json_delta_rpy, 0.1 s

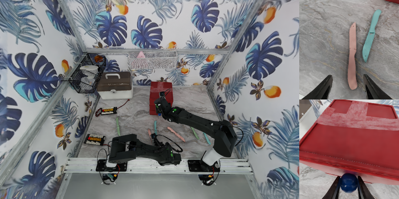R 370 -30 198, 83 8 -56, 12 -99 5, 28. L 116 26 50, 63 24 -74, 34 -94 -2, 56. Camera -127 56 862, 63 0 -77, 0 -100 0

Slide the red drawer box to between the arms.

{"right": {"position": {"x": -0.6, "y": 2.4, "z": 0.1}, "rotation": {"roll": -0.3, "pitch": 0.3, "yaw": 0.4}, "grip": 0.00}, "left": {"grip": 0.60}}
